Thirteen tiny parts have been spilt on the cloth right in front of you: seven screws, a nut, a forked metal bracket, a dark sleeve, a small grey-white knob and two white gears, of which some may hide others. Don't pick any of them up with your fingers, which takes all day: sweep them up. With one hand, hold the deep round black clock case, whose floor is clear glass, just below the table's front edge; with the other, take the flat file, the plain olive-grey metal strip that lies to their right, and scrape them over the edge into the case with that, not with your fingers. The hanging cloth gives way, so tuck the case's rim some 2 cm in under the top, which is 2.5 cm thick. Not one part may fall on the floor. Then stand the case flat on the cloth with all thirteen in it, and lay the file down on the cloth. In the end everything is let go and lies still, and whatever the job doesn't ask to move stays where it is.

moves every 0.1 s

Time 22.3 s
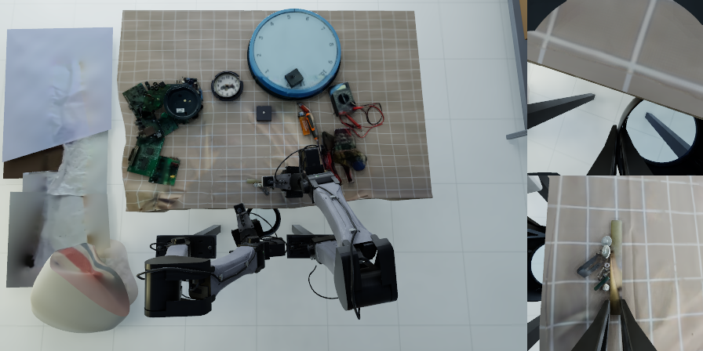C584 R513706265450586508498489599015 L484720231484594531592503539006

R505501479498502494490
R505501481498502494490
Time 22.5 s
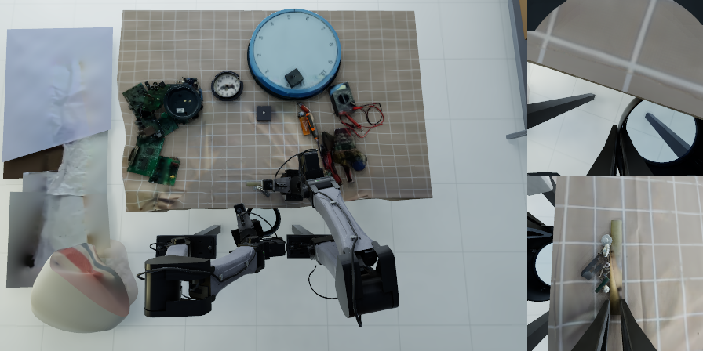C584 R513706263450586508497489599015 L484720231484594531592503539006

R505501483498502495490
R505501487497502495490
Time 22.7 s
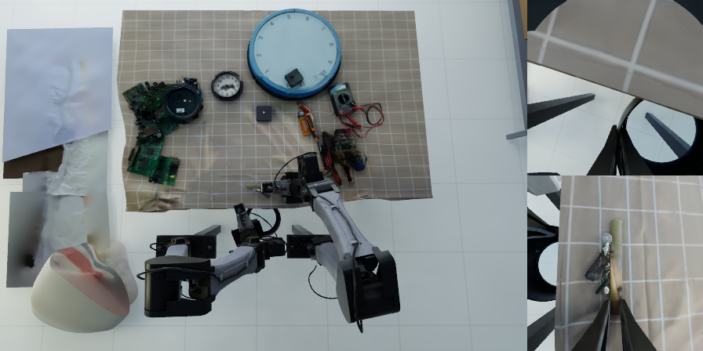C584 R513706260451586509497488599015 L484720231484594531592503539006

R505501487497502495490
R505501486497502495490
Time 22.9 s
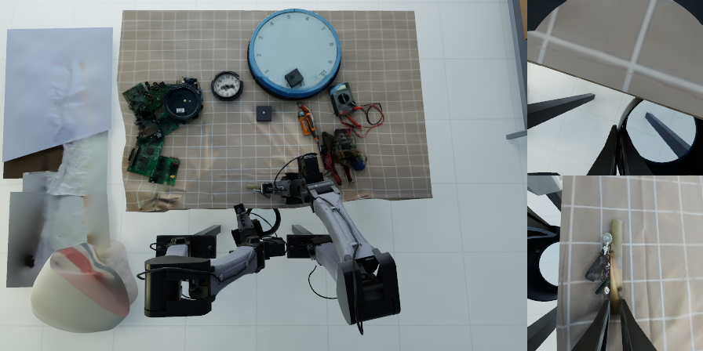C584 R513706260451587509498488599015 L484720231484594531592503539006

R505501483497502495490
R505501483497502495490
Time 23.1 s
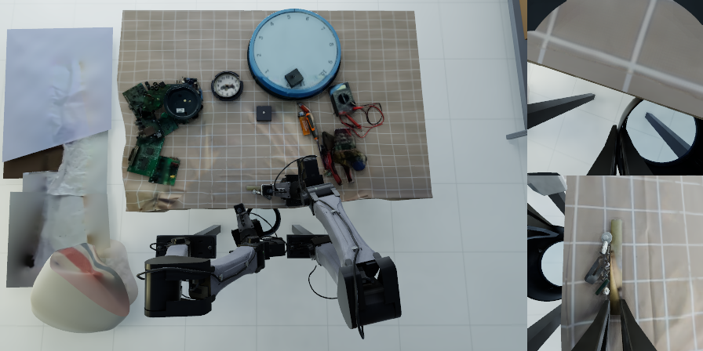C584 R513706259451587510498488599015 L484720231484594531592503539006

R505501486497502495490
R505501489496502495490
